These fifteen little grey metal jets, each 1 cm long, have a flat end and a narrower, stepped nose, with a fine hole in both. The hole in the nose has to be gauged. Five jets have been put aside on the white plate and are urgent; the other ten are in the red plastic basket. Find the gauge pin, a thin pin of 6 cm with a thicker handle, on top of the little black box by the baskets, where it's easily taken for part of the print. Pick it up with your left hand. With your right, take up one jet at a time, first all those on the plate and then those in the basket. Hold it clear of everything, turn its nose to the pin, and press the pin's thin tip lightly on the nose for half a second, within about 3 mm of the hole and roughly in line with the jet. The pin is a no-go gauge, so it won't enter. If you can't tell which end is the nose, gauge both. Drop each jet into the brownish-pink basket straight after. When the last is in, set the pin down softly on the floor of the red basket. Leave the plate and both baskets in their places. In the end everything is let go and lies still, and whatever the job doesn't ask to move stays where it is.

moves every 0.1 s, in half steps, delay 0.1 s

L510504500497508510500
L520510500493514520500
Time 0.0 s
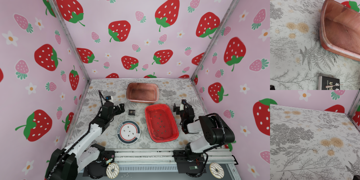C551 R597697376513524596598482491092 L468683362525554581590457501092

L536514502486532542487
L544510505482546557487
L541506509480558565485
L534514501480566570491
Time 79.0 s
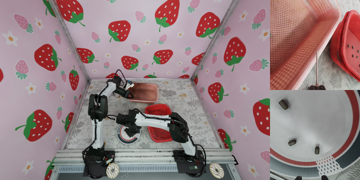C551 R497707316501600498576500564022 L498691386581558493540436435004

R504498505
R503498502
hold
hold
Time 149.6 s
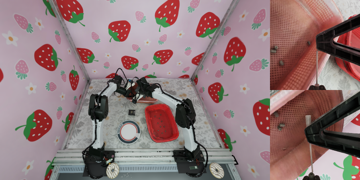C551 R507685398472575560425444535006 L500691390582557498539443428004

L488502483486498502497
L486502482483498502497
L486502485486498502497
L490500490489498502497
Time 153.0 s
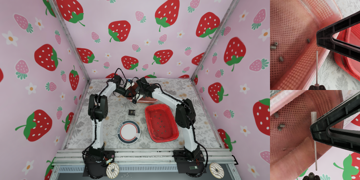C551 R507685398472575560425444535006 L499690389581558497540441430004

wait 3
L503500502501502498497
L508500506506502499497
L510498510508502499497
L510498513511502498497
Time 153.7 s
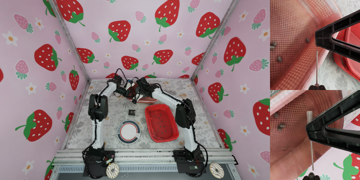C551 R507685398472575560425444535006 L499691389581558497539441429004

L507498510508502499497
L504500508
L504500508
L504500508
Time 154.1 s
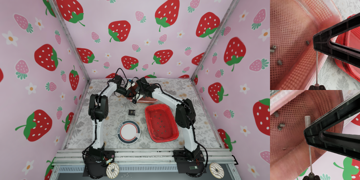C551 R507685398473575560425444535006 L500690389582558497538442428004

L502500507
L502500507
L502500507
L502500507
L502500507
L502500504
L502500504
L502500504
L502500504
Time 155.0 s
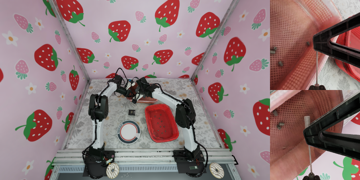C551 R507685398473575561425444535006 L500690390582557498538443427004

R500504497
R500504497
R500502497
R498502496
R498502496
R498502496
R500504497
R500504497
R498504496
R498504496
R498504496
R498504496
R498504496
R498504496
R500504497 L489502492492498501497
R501504498 L479506484483496502497
R504504501 L475506481479494501497
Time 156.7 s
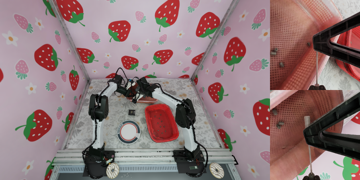C551 R507685398473575561425444535006 L501690390581558498538444427004

R509502504 L473506477478494503497
R517484498501502498517 L476506479480496503497
R526466489502504497517 L477504480482496501497
R548458466502506497510 L482506484484496501497
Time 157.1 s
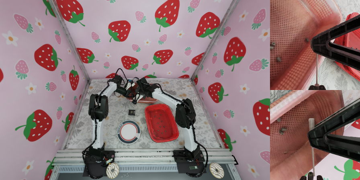C551 R507687396471577557424445535016 L500690388581559496539441429004

R565450444506508499500 L485512481483496502497
R585460421492510497500 L483514482485496504497
R586464417484514498500 L483514482485496504497
R583474417470518497500 L483514482485496504497
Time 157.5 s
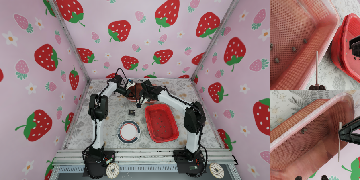C551 R515683383471580552424447538022 L500689388582557495538440430004

R591490411455522493500 L483514482485496504497
R598512404444524490500 L483514482485496504497
R603524397440526487500 L485514484485496504497
R607548395438526486500 L486514485488496503497
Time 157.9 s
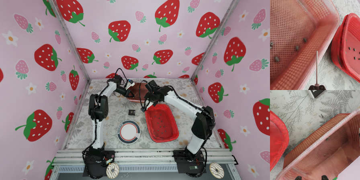C551 R525681367473590534426458553022 L499690388582558495539439431004

R606570390436526484500 L492512487490498503497
R602592392441526482500 L497506490493500502497
R595598399443524482500
R578586421456522485500
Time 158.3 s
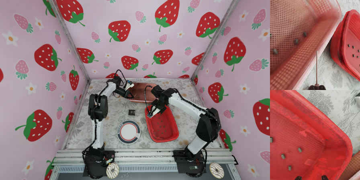C551 R539692349481598505431483571022 L498691386581558493540436434004

R561572443468520489500 L502498504
R542548471483514492500 L502498504
R528530493496510495500 L501498506
R517512511504506498500 L502498504
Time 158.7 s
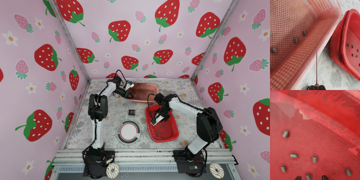C551 R546703338486598486436502577022 L498691386581558492540436435004

R515506516505506496500 L502498504
R515502516505504496500 L502498504
R516502515505504494500
R519502515503504492500
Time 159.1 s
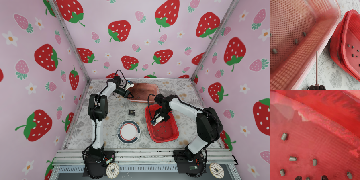C551 R546704338484598487437500578022 L498691386581558493540436434004

R520502513503504492500
R519502512503504492500 L500504500
R514502508502502494500 L498506499
R509502504 L498504499
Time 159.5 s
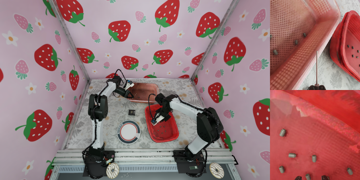C551 R547704339485598488438500579022 L498690386581558493540436434004

R506500502 L500504500
L500504500
L500504500
hold
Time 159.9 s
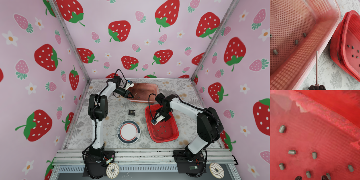C551 R548705339487598489439500579022 L498691386581558493540436434004

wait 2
R494508498502496501500
R486516495503494502500
R482528494505492504500
R480540493505490504500
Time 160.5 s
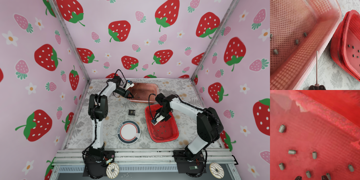C551 R548705339487599489439500579022 L498691386581558493540436434004

R478542493505490504500
R478542496505492504500
R481536498503494502500
R486534499
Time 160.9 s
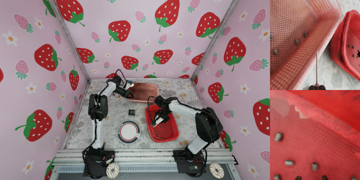C551 R547710338486599490436499577022 L498691386581558493540436434004

R488526499
R490520497
R491518496
R492516494
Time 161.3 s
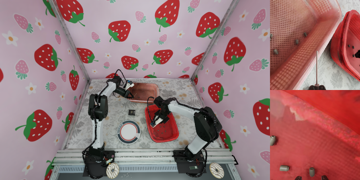C551 R546711339485599491436497577022 L498691386581558493540436434004

R492516494
R493516492
R495514494
R497508498
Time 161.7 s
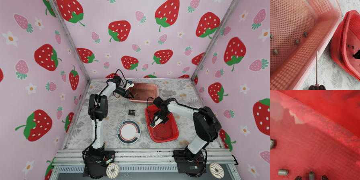C551 R546713338486599491435498576022 L498691386581558493540436434004

hold
hold
hold
hold
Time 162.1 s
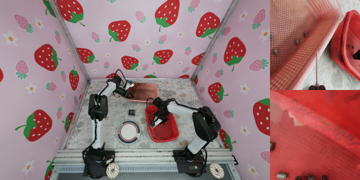C551 R545713338486599491435498576022 L498691386581558493540436434004

R501502498
R502506497498500499500
R502508497497500498500
R504510495
R502510497497500498500
R502508497497500498500
R501506498
